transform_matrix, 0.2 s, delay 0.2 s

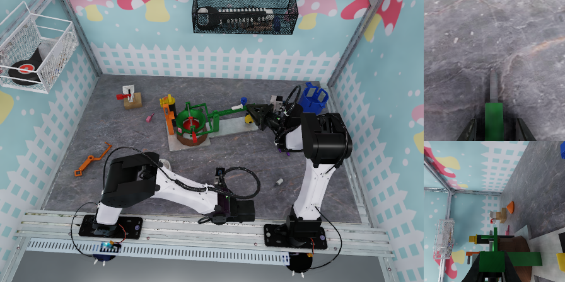R 448 -155 123, 60 80 -7, 3 -11 -99, 16. L 123 -49 14, 60 0 -80, 1 -100 0, 37. Camera -198 -32 845, 56 2 -83, 5 -100 1
right matrix: 0.801 0.031 0.598 0.448 -0.592 -0.114 0.798 -0.155 0.093 -0.993 -0.073 0.123; gripper: 0.016
left matrix: 0.800 0.006 0.600 0.123 0.005 -1.000 0.003 -0.049 0.600 0.001 -0.800 0.014; gripper: 0.037

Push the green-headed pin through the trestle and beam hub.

right matrix: 0.801 0.029 0.598 0.448 -0.592 -0.114 0.798 -0.155 0.092 -0.993 -0.074 0.122; gripper: 0.000
left matrix: 0.800 0.007 0.600 0.126 0.003 -1.000 0.008 -0.049 0.600 -0.005 -0.800 0.014
